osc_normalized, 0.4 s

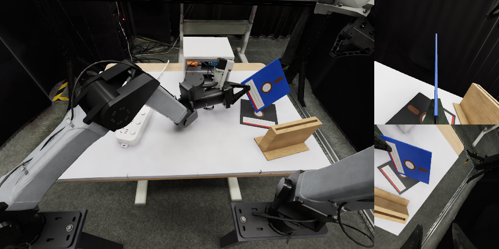R 294 -420 285, 52 -9 -85, 60 -66 44, 39. L 366 -274 107, 15 -97 18, -91 -6 40, 3. Camera -70 -50 465, 63 -5 -78, -5 -100 2

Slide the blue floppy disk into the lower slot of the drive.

[0.177, 0.035, 0.104, 0.033, -0.378, -0.237, 0.13, -0.040, 0.025, -0.095, 0.010, 0.405, 0.196, 1.00]
